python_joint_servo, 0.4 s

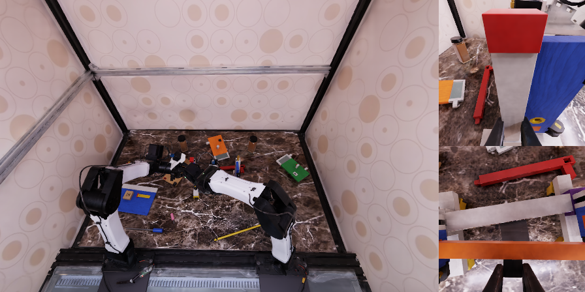R joints 54 108 83 -53 26 59, 291 -28 105, 46 -10 -88, -14 -99 4, 20. L joints -11 108 62 -7 71 52, 357 80 133, 3 -96 -26, -100 -3 0, 20. Camera -121 -72 885, 64 2 -77, 2 -100 -1
right.servo_j([0.945, 1.877, 1.448, -0.929, 0.450, 1.025])
right.gripper.move(0.020)
left.servo_j([-0.190, 1.889, 1.074, -0.128, 1.235, 0.916])
left.gripper.move(0.020)

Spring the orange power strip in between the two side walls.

right.servo_j([0.883, 1.792, 1.322, -0.761, 0.370, 0.798])
right.gripper.move(0.000)
left.gripper.move(0.000)
